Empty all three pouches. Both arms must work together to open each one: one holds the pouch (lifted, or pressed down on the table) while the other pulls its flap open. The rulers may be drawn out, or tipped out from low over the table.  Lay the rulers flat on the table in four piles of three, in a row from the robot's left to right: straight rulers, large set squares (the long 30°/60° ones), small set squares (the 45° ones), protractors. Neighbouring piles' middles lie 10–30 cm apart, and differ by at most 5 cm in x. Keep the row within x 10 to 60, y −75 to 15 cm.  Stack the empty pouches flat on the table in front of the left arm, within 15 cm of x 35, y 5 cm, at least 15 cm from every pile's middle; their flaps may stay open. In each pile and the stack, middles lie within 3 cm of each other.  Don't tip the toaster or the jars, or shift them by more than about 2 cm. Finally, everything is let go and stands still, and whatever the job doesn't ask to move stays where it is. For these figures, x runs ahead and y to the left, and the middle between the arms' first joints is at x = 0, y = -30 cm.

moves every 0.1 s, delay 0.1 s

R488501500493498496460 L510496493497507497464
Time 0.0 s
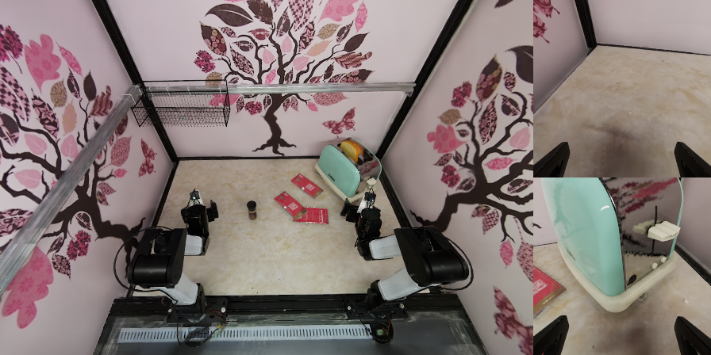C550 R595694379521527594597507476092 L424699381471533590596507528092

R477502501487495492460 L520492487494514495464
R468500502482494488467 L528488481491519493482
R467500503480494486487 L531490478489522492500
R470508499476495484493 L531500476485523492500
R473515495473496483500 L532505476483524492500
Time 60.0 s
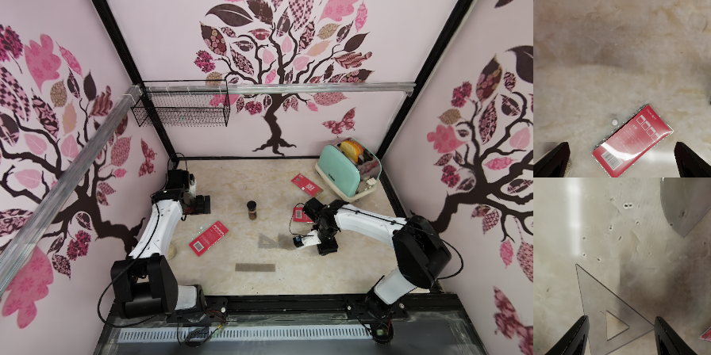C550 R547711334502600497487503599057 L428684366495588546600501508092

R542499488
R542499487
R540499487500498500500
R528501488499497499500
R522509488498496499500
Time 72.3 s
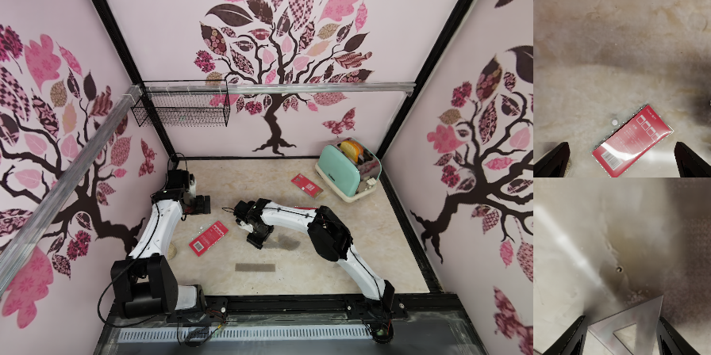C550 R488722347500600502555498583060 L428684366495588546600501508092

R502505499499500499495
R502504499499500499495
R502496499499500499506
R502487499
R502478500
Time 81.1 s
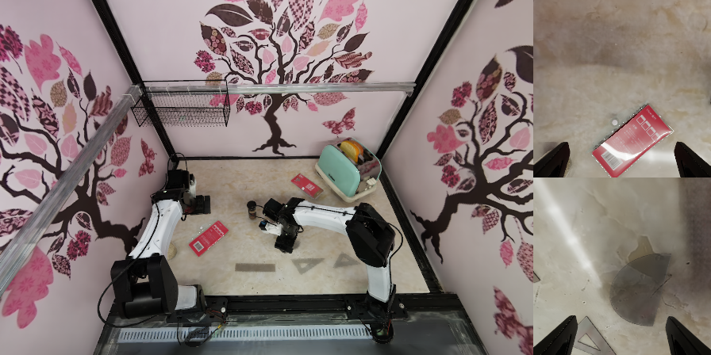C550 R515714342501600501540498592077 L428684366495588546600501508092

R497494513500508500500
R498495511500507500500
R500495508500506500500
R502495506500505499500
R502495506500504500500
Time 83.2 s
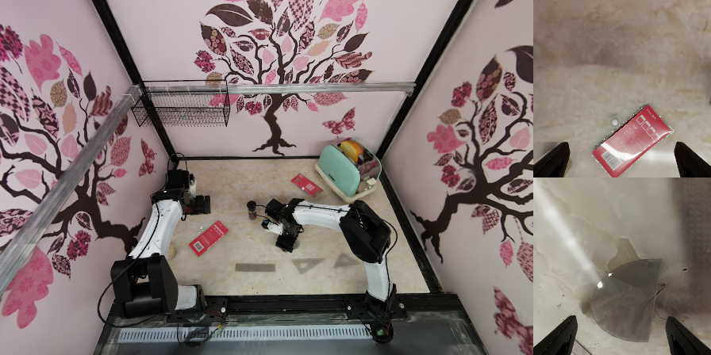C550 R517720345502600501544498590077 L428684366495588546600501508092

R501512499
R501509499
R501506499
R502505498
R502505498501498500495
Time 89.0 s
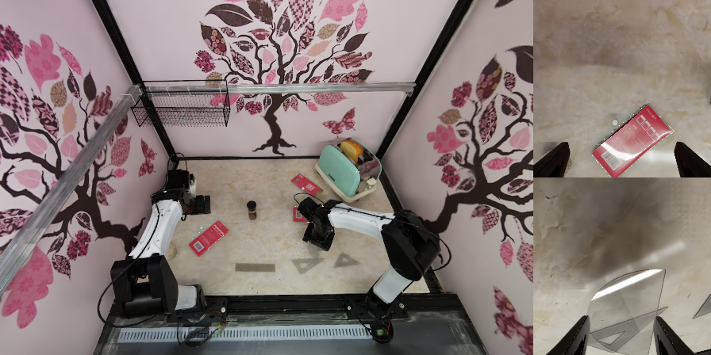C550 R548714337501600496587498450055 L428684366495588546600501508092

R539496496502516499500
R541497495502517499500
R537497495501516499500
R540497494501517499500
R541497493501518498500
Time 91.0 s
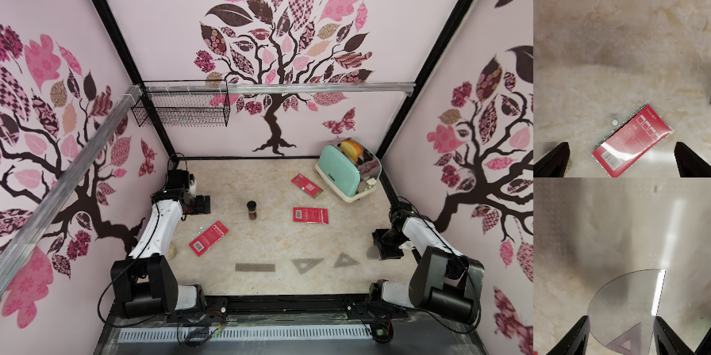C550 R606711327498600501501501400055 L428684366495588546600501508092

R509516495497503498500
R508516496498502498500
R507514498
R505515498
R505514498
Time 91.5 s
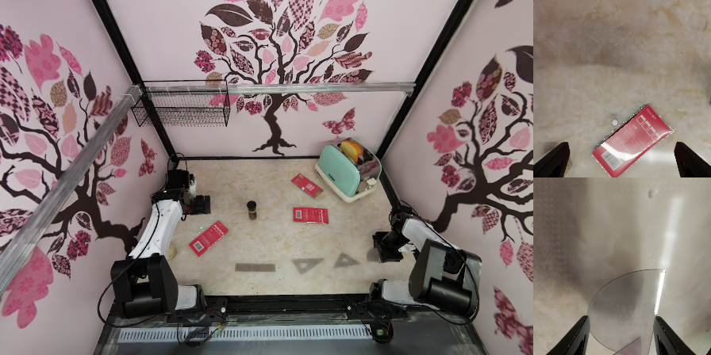C550 R607716326497600499498499400055 L428684366495588546600501508092

R505510498
R505509499
R504510498
R504511497
R504511496
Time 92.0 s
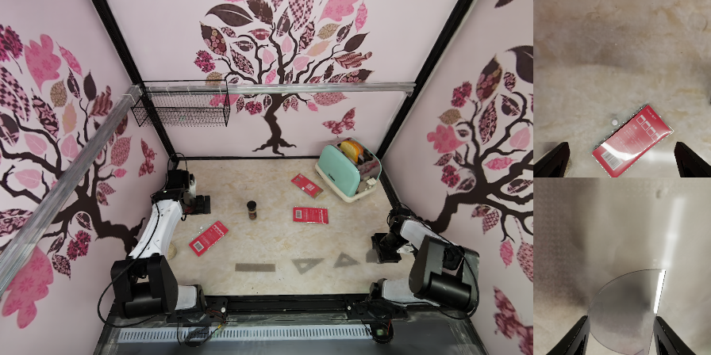C550 R607719327497600500498500400055 L428684366495588546600501508092

R504508497
R504505497
R504503496499500498514
R503503495499500498514
R503503495498500498509
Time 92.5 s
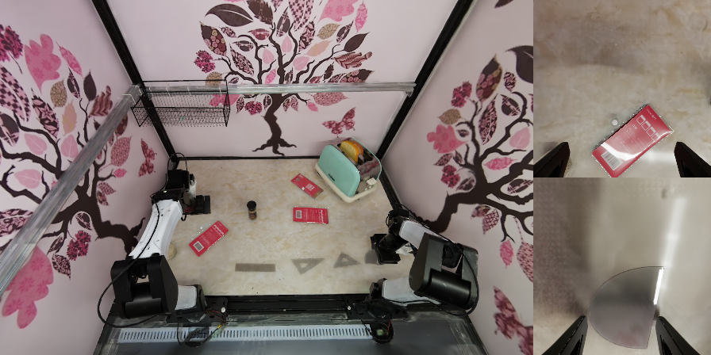C550 R607721327497600500498500400064 L428684366495588546600501508092

R503503495
R503502496
R503502497
R502501497
R502500499
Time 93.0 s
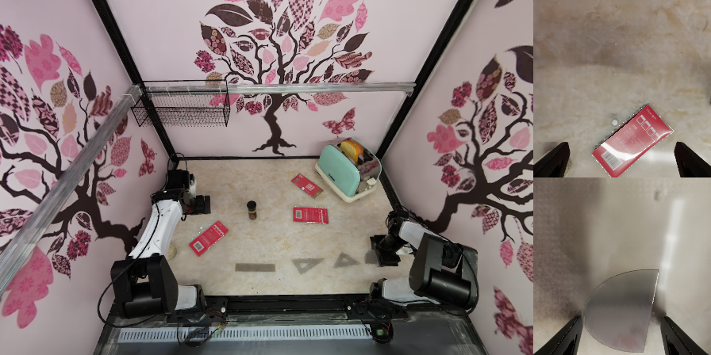C550 R608722326498600499498499400068 L428684366495588546600501508092

hold
hold
hold
hold
R500491500 L508499497500503498494
R500482500 L515498494501506496494
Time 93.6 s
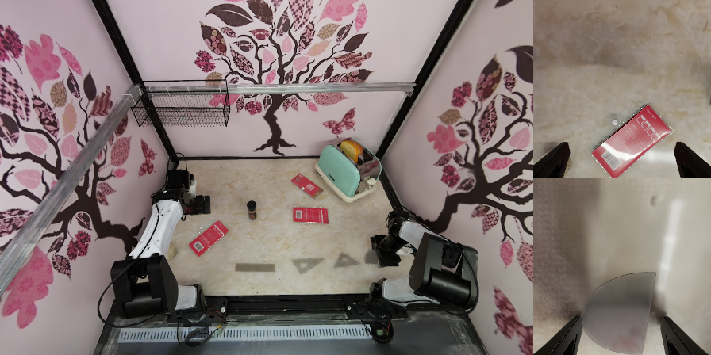C550 R608722326499600498498498400068 L428684366495588546600501508091

R496469504500497500523 L528497489502511491488
R492459509502495500523 L540496483502516487488
R492465507501495500512 L536497485502515489488
R481477508499489500500 L540497484501516488488
R472487510497483501500 L543498483501517486488
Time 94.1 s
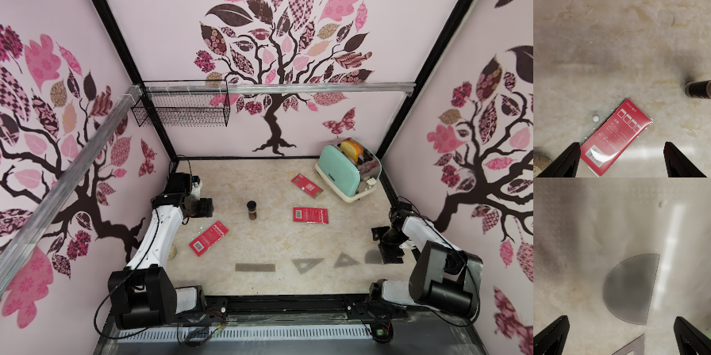C550 R608713329500600501501501400091 L435683363507587549600493499073

R476491511498485501500 L536499485500515488489
R476491516499484501500 L539497483502517488493
R473491520500481501500 L542496482504519488500
R477492516500484501500 L535497485504516490500
R475492519501482501500 L537494486506517489500
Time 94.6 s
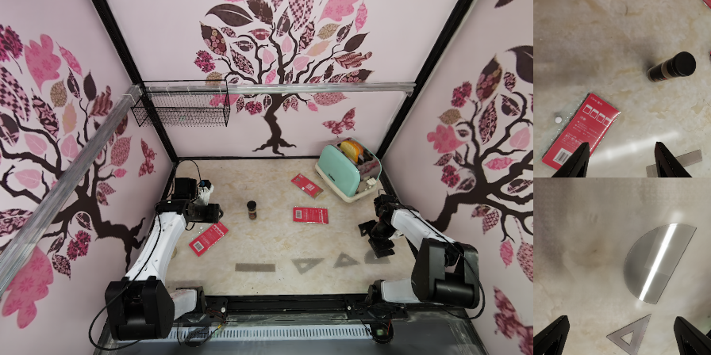C550 R598711334500600497526497403091 L450682357529584547596479480057

R472492520501481501500 L540493488507519488500
R465491526501478501500 L545494485508521487500
R461491529501477501500 L546492485509522487500
R469492523500482501500 L536492489508517489500
R469492522500484501500 L532491491509516490500
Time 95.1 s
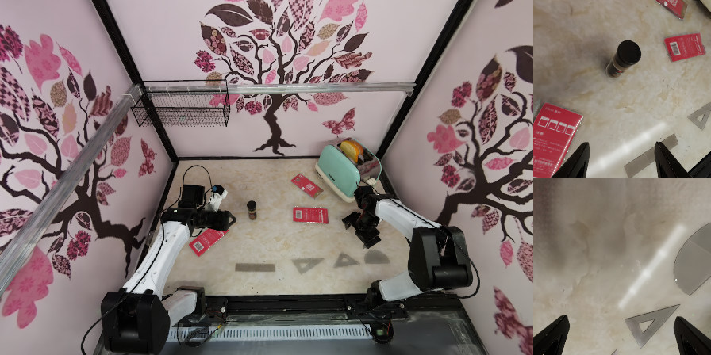C550 R587709342501600498548498412091 L462681351546577544587470462057

R467491521500484501500 L530492491510516491500
R463491524500483501500 L530492490511516491500
R462491525500482501500 L531492490512517491500
R462491525499482501500 L531491491513517491500
R463492523499483500500 L531490491513517491500
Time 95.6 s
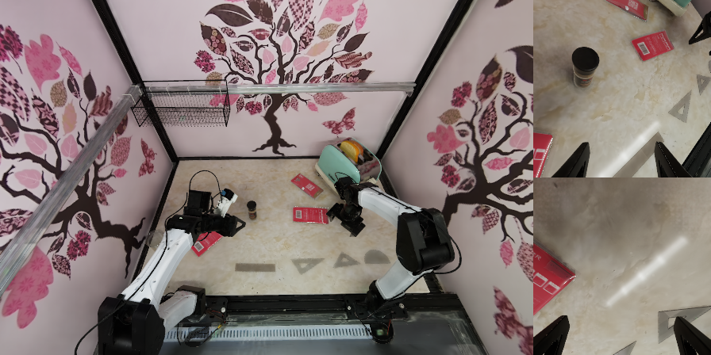C550 R573708354501600499568498427091 L473680347561567541575466443057

R462492523499484500500 L530490491513516491500
R462492522499485500500 L530489491513516491500
R462492522499486500500 L530489490513516492500
R473493514499490500500 L523490493510512493500
R474493513498490500500 L521490493511512493500
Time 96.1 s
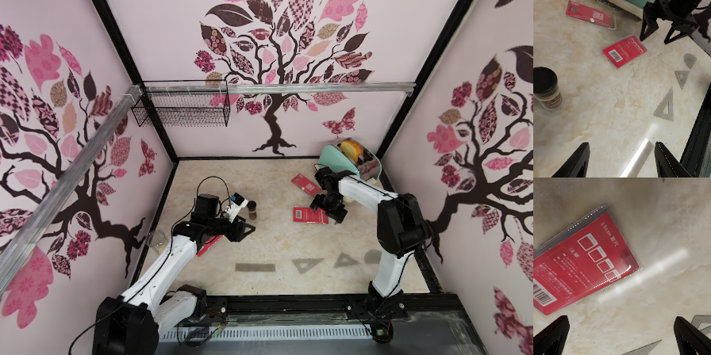C550 R559706366501600500581499442091 L483679343573558537561468428057

R472493514498490500500 L521490493513512493500
R464492521498488500500 L525491490514513492500
R471495513498490500500 L520491493512511494500
R474495509498491499500 L523489493515512492500
R478495507497491499500 L527487492518514491500
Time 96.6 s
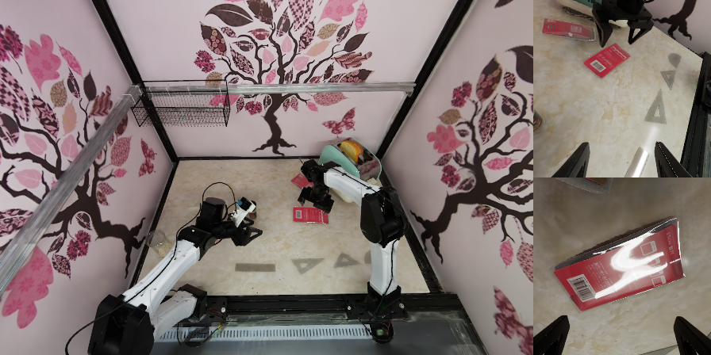C550 R548705375501600500588499452091 L490678340580550534551473418057

R481495507498493500500 L523490491515512492500
R487497502498478500500 L523487491516512492500
R495499495497467499500 L523486493517512492500
R496498495498460499500 L524488491516513492500
R495498497499468500500 L518490494513510494500
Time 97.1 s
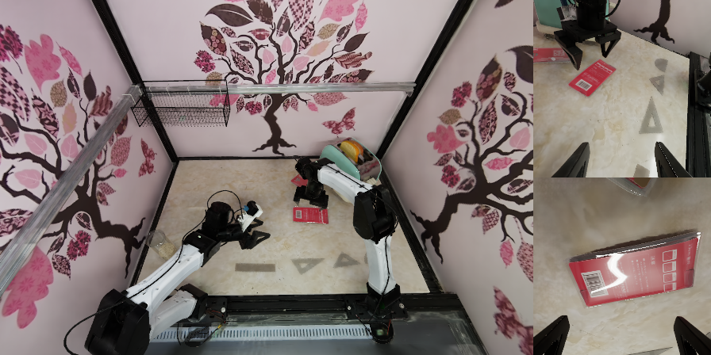C550 R544704377502600499596498472091 L498677337587539530539483409057

R495498498499471500500 L514491495511508494500
R495498498499473500500 L513492495510508495500
R495498498499474500500 L514495493510508495500
R494498499499475501500 L513496493509508496500
R494498499499476501500 L512496493509508496500
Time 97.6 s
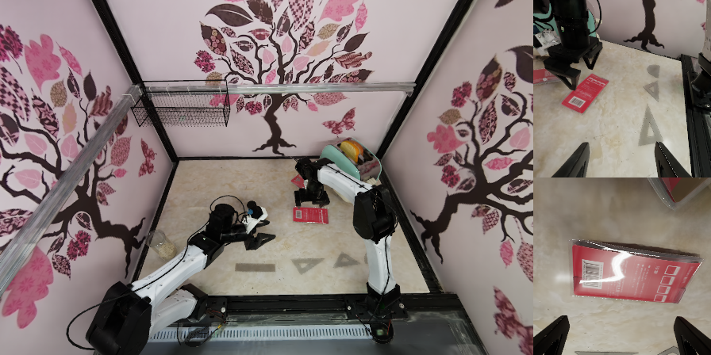C550 R543704378502600499600498505091 L502675336591532527531491405057

R494498499499477501500 L512494494509507496500
R494498499499479501500 L511495494508507496500
R494498499499464501500 L508497494527512502500
R494498499499448501500 L505497495547517508500
R494498499499434501500 L504498495564521513500
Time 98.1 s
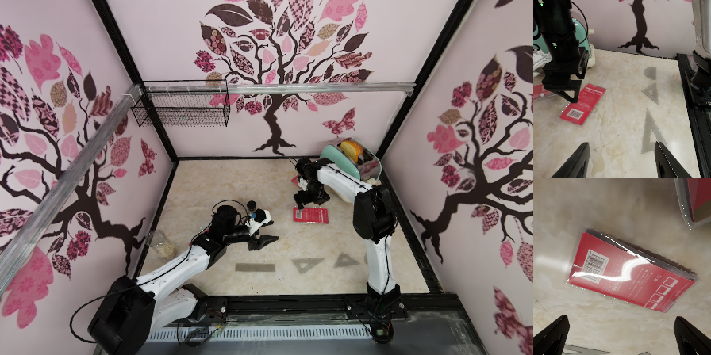C550 R543704378503600499593498536091 L505675335593528524524505403057

R493498499499428501500 L504499495572523515500
R493498499499424501500 L503499495576524516500
R493498499499422501500 L503500495577524517500
R493498499499443501500 L503500495578525518500
R492498499499464502500 L502501495579525518500
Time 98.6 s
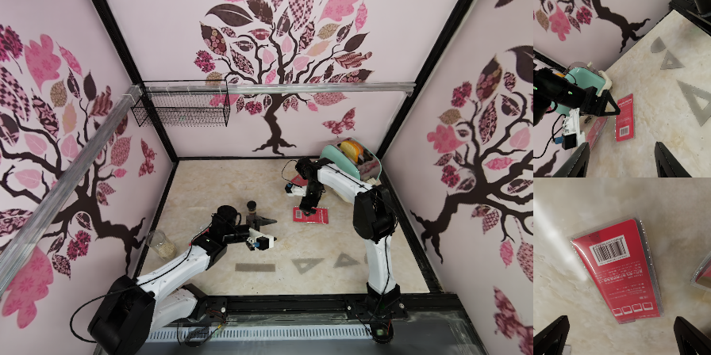C550 R542704378503600501536498593091 L505675335594526523493578438057

R492498498499481502500 L502501496557518513500
R492498498499490502500 L502501496536512508500
R492498498499494502500 L502501496518507504500
R492498498499497502500 L502501496509505502500
R492498498 L502501496505504500500
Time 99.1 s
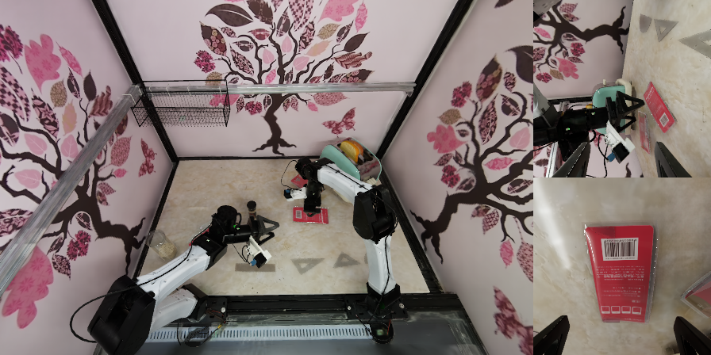C550 R542704378503600502514498599091 L505676335594527522475596489057

R494499498 L502501496503503500500
R496501497 L502501496
R499501497 L501502496
R500501498 L501501497
L500501498
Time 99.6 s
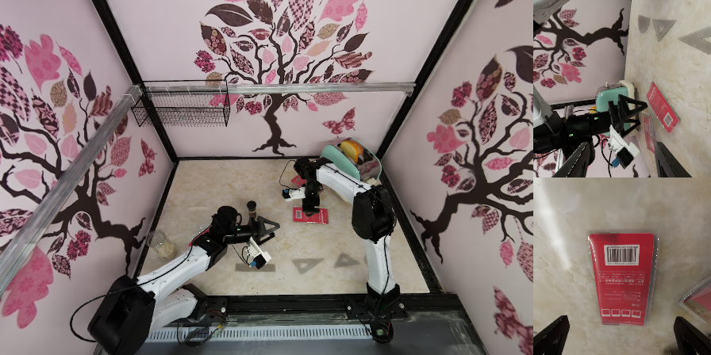C550 R540703378502600501512499599091 L505676335594527521474596495057

hold
hold
hold
hold
R500507502496500500500
R500514504493499500500
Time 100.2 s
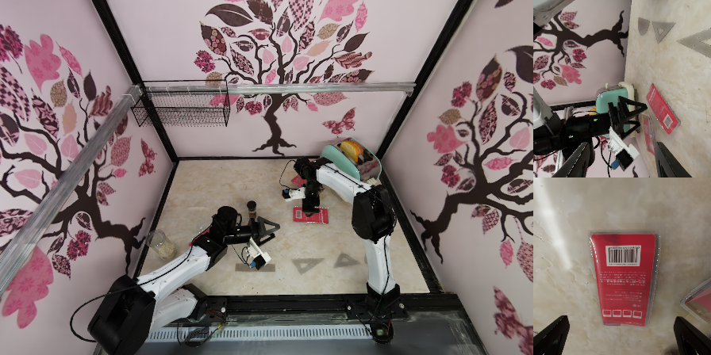C550 R539704378501600500512499599091 L505676334594527520474596495057

R500526507486498501500
R500535506481496501500
R503532503485497501500
R506526497490497501500
R505514491495497501500
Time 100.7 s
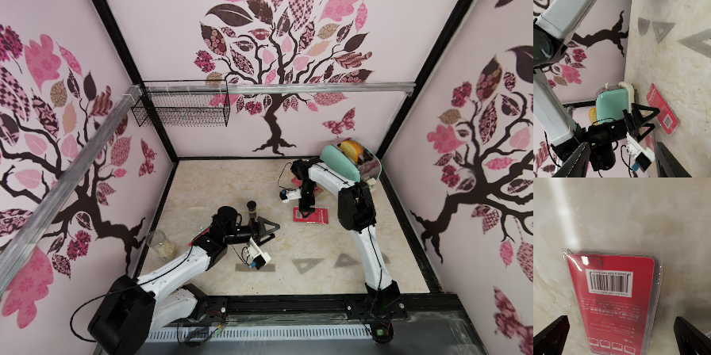C550 R538716382501599485511515598091 L505676334594527520474596495057

R502510492498498501500
R502509492500498501500
R500505494503499501500
R500503494504499501500
R501504493504499501500
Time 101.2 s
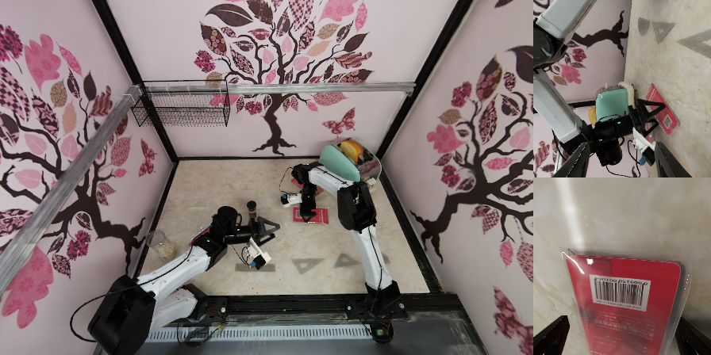C550 R539720379501599483510517598091 L505676334594527520474596495057

R501505493506499500500
R501506493507499499500
R501506494508500498500
R501507495508500498500
R501508495508500498500
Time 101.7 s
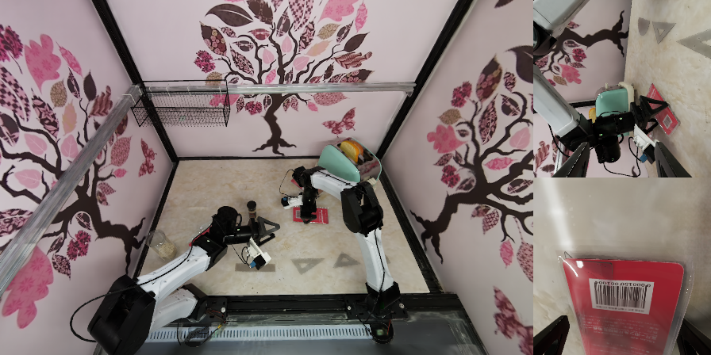C550 R539721378500600492510508599091 L505676334594527520474596495057

R502508495508500498500
R502507495506500498500
R502506495503499499500
R502505495
R502504495
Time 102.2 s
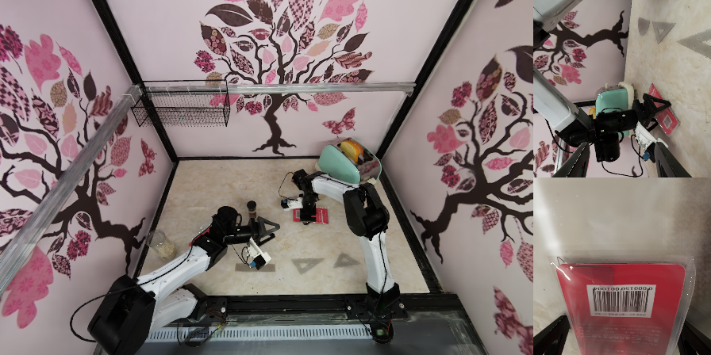C550 R539722378500600501510499600091 L505676334594527520474596495057

R501504495500499499494
R502504495500499499494
R502504494499499499488
R502504494499500499488
R502504495498500498488
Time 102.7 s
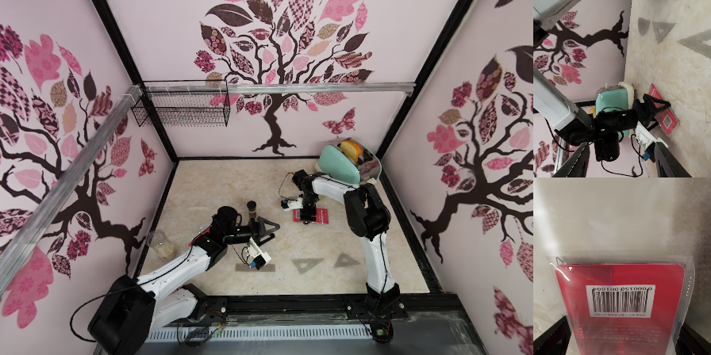C550 R539722378500600503510497600085 L505676334594527520474596495057

R502504495498500498494
R502504495498500498494
R502493496498500498494
R502482496498500498504
R502471497
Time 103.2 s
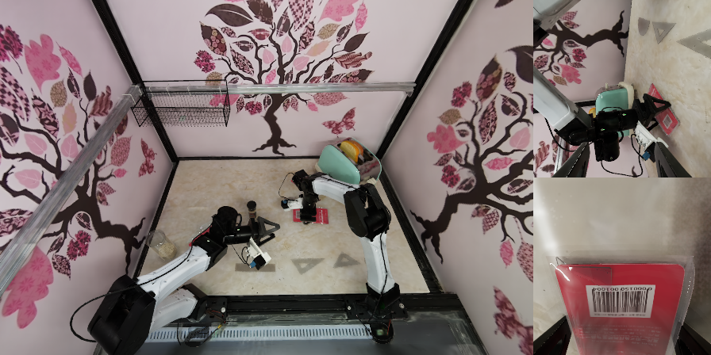C550 R539722378500600503510497600085 L505676334594527520474596495057

R500461503
R499452509
R499448511504501502500
R500458508504501502500
R501467507504501502500
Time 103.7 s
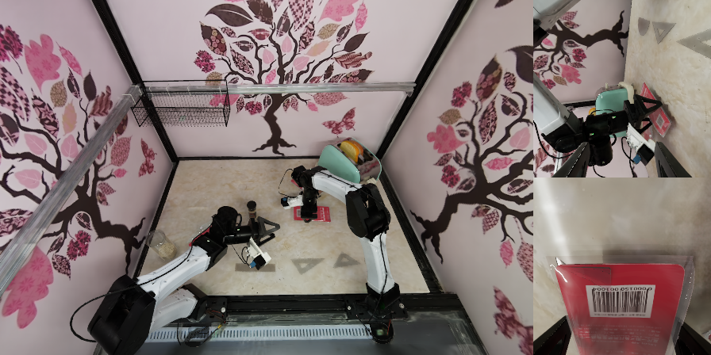C550 R539715376503600497509503600085 L505676334594527520474596495057

R501473507504500502500
R500475509505500502500
R498475511506501503500
R498476512507501503500
R498478510506500503500
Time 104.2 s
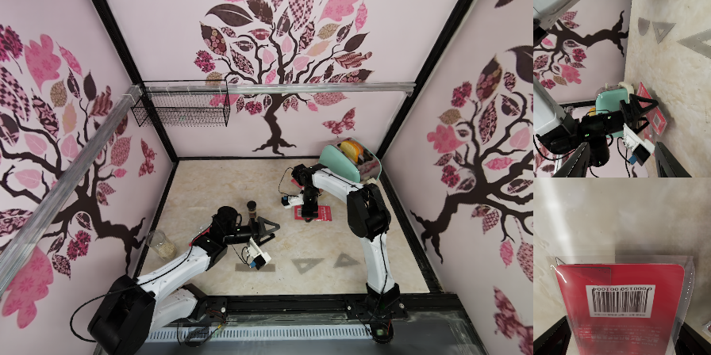C550 R539713375504600495509504600085 L505676334594527520474596495057

R499484507505500502500
R499492504
hold
R501503500
R501503501
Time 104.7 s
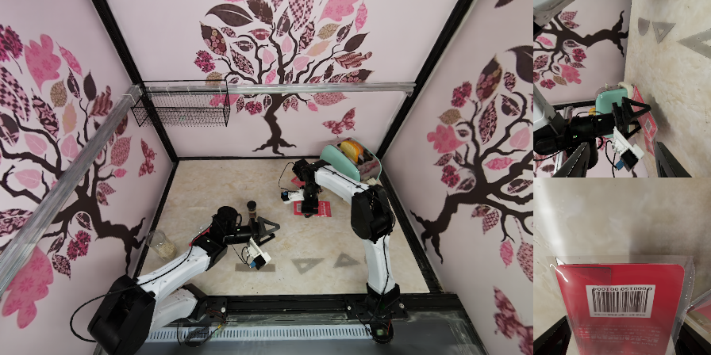C550 R538706378501600501509499600085 L505676334594527520474596495057

R501503501
R501503500
R501503500
R501503500
R500503500
R500503500
R500503500
R497498495499508501500
R493493489498515502500
R490489485497521504500
R489485481497525505500
R486481478497526506500
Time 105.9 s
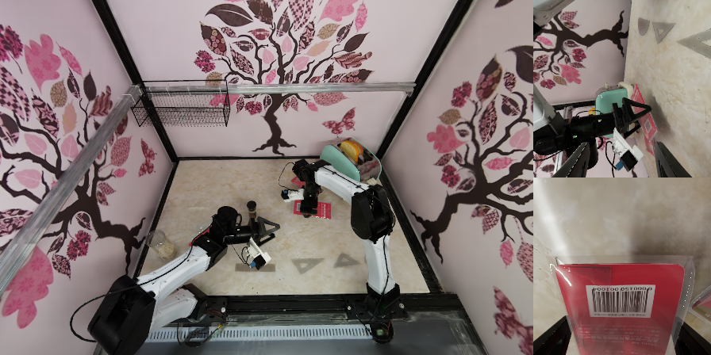C550 R538706377501600501521499598085 L505676334594527520474596495057

R485479476497527507500
R484478475496528507500
R485479475495528507500
R484479474495528506500
R484479472494528506500
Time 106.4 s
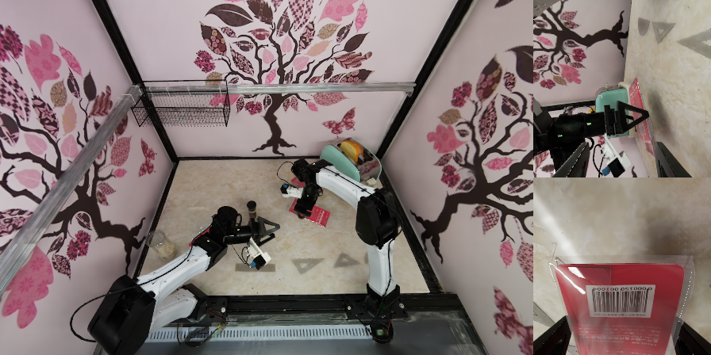C550 R535700372495600500547502588085 L505676334594527520474596495057

R484479472494528506500
R484479472493528506500
R484479473493529506500
R484479472493529506500
R485480473493528506500
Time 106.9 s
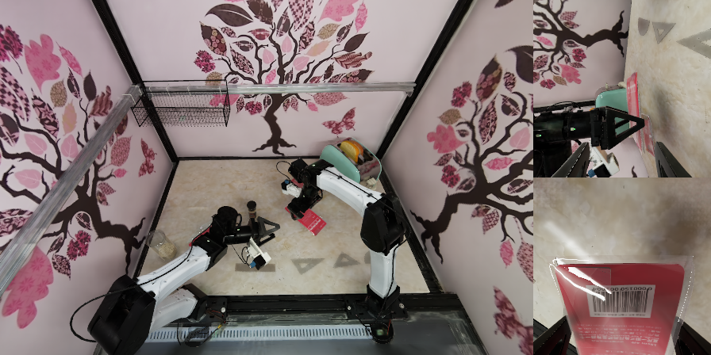C550 R529693364489599498574510566085 L505676334594527520474596495057

R486481475492528506500
R487481477492528506500
R487482477491528506500
R486481476491528506500
R486480475492528506500
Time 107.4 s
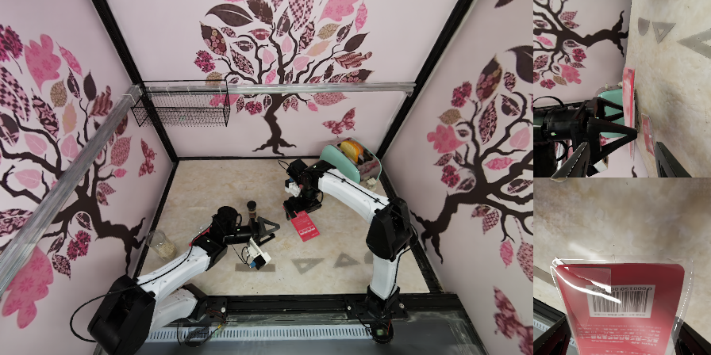C550 R525687357483598496590518539085 L505676334594527520474596495057

R489485480494520504500 L510503502
R493491486495513503500 L519505505
R496495492497507502500 L525507507
R498497494498505502500 L524503510
R498497495498503502500 L522494512503498497500
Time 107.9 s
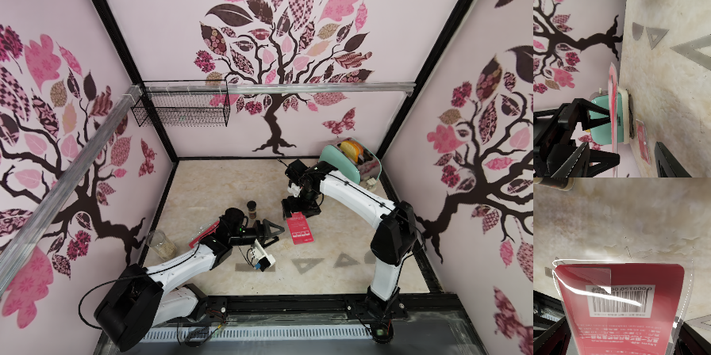C550 R523683353479598494595522521085 L509680333594529517471596493057

R498497495 L516487512504498496500
R498497496 L515487512504498496500
R498497497 L513489510503498496500
R499497498 L514492509502499497500
R499499499 L514492508502499497500
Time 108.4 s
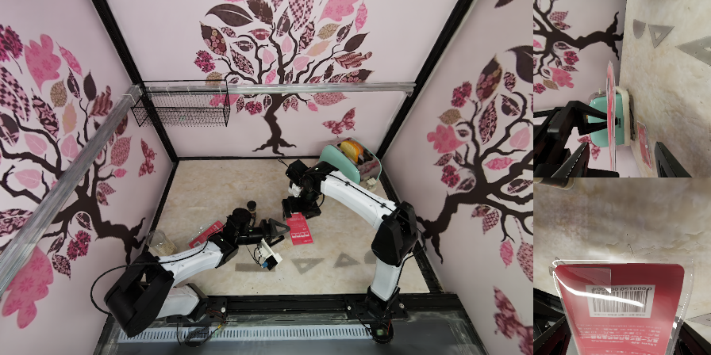C550 R522683352477597493596523517085 L515682335594529518471596493057

L514491509503499497500
L515491508503499497500
L512491508503499497500
L509491507502499497500
L507490507502499497500
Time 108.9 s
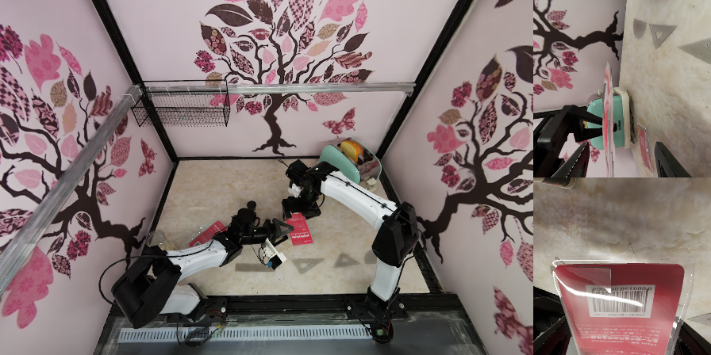C550 R522682351477597493596524517085 L518682336594529519472596493057

L506490506502500497500
L506491506502500498500
L506491505502500498494
L505492504502500498494
L503496502501500499488
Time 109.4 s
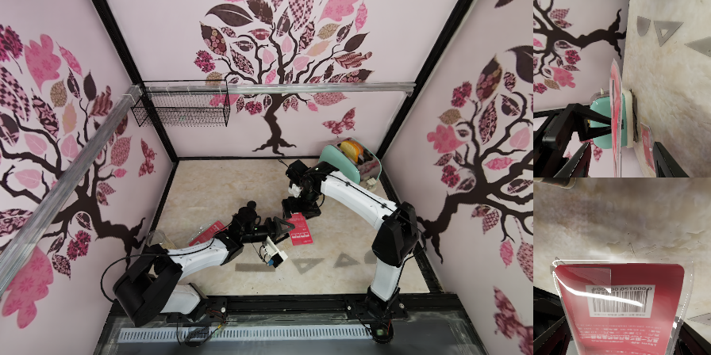C550 R522682351477597493596524517085 L519681337594528519473596494054

L501499501500500500488
L501500500500500500488
L500500500500500500488
L500501500500500500488
L500501500500500500488
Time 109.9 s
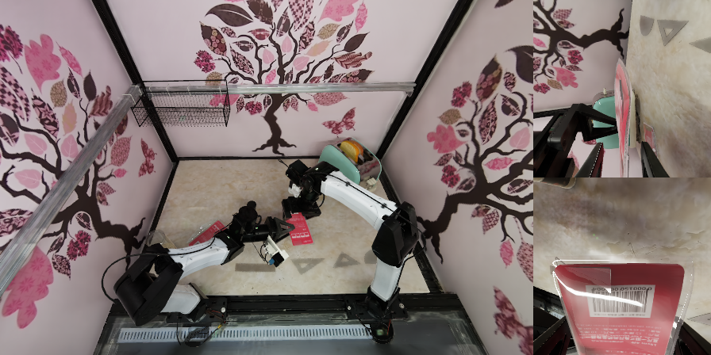C550 R522682351477597493596524517085 L519680337594527520474596495030

L500501500500500500488
L500500500500500500488
L499500500500500500490
L500500500500500500492
L500498500501500499494
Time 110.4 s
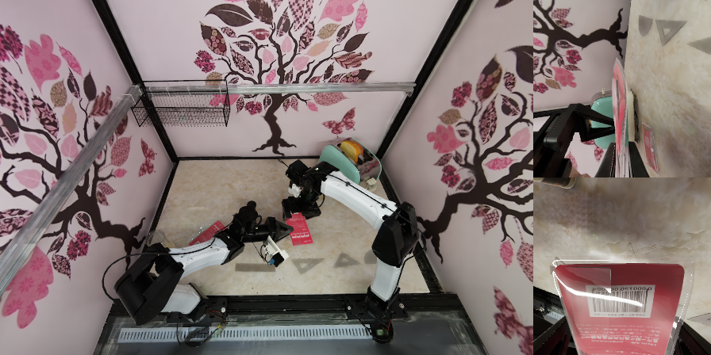C550 R522682351477597493596524517085 L519681337594527520473596494010

L500498500501500499495
L500498500501500500495
L500498500501500500504
hold
hold
hold
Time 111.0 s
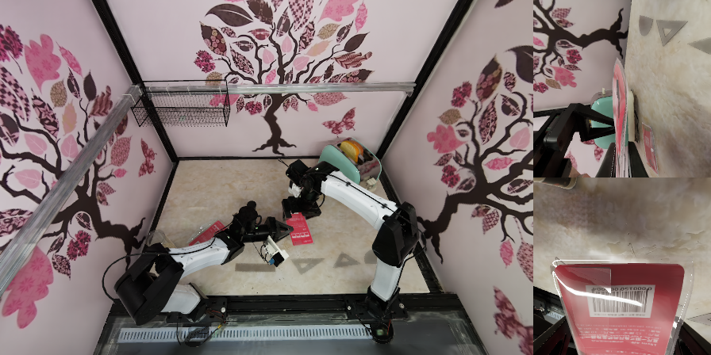C550 R522682351477597493596524517085 L519680337594527520473596494009

hold
R500501500500500499514
R500501500500500500507
R500500500500500500505
hold
hold
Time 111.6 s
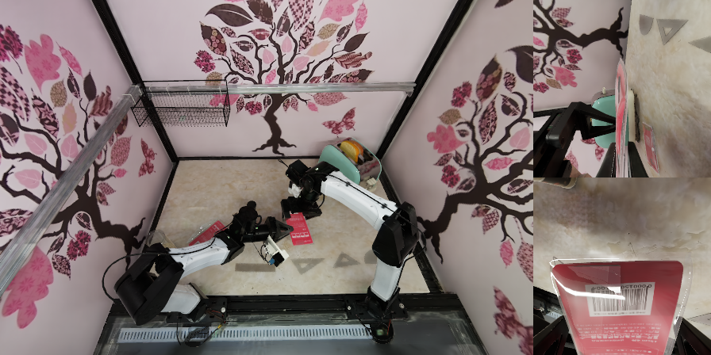C550 R522682351477597493596524518091 L519680338594527520473596494009

hold
R502492501
R504485502
R506477502
R507472503
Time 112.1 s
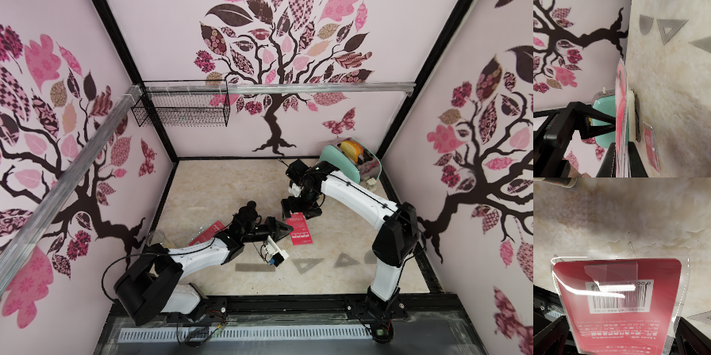C550 R522682351477597493596524518091 L519680337594527520473596495009

R514483498
R522495495
R534505489498500501500
R540507486
R532502490500499504500
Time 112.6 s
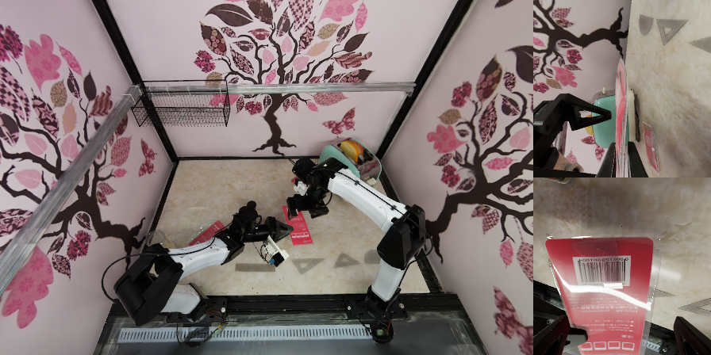C550 R527678350478597492596523517091 L519680337594527520473596494009

R528501493502498506494
R529505493502498507494
R526507492501498505488
R528505492501498506488 L500500500481495495500
R529505492502497506488 L500500500463490491500
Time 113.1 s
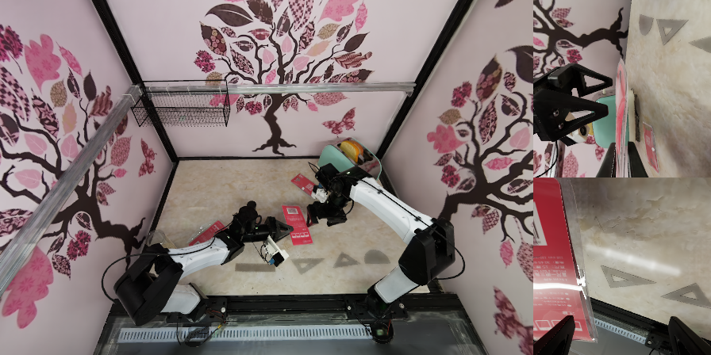C550 R544681344475596491595526515079 L519680337594527520474596493009

R526505492501497506488 L500500499460489491500
R523504493501497505488 L500500499450486488500
R517502494501497505488 L500500500440484486500
R511502495501497504488 L500501500431481484500
R505500497501498503488 L500501500426480483500
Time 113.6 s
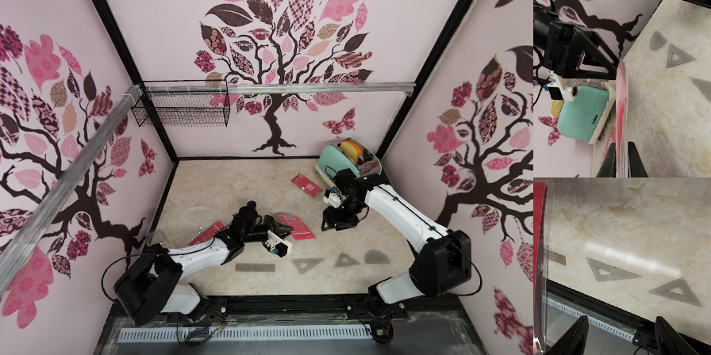C550 R554684341471595491594530516056 L520680337594526521490581442009

R500498499501498503488 L500501500423479482500
R499498500501498503491 L500501500422479482500
R499498500500499503495 L500501500422479482500
R499498500 L500501500422479482500
L500501500422479482500
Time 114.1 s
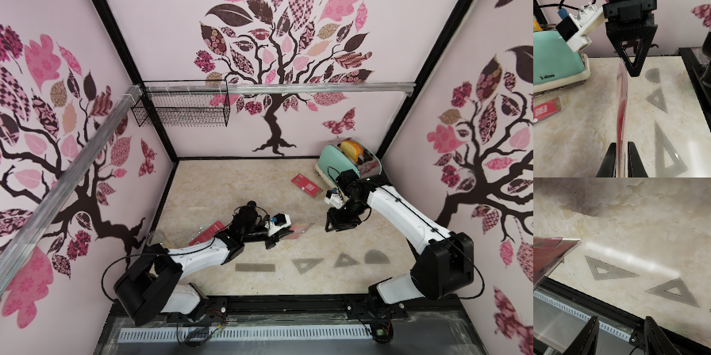C550 R555684340470595492593531518040 L520678336594526522522504403009

L500501500422479481500
L500501500421479481500
L500501500422479481500
L500501500422479481500
L500501500422479482500
